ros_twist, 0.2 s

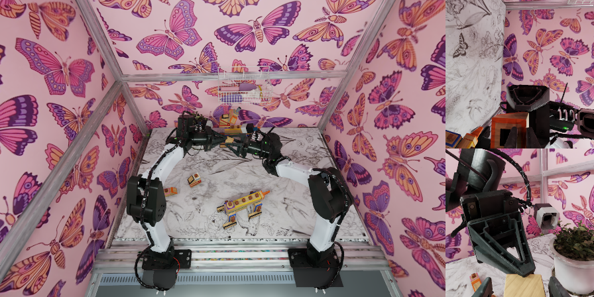R 418 33 279, 34 94 7, 94 -33 -14, 49. L 428 58 282, 22 -94 -25, 9 -23 97, 8. Camera -121 59 908, 62 1 -79, -1 -100 -2

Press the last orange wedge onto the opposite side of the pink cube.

right_twist: {linear: {x: -0.001, y: 0.000, z: -0.002}, angular: {x: 0.00, y: 0.00, z: 0.00}}
right_gripper: {position: 0.049}
left_twist: {linear: {x: 0.000, y: 0.000, z: 0.000}, angular: {x: 0.00, y: 0.00, z: 0.00}}
left_gripper: {position: 0.000}
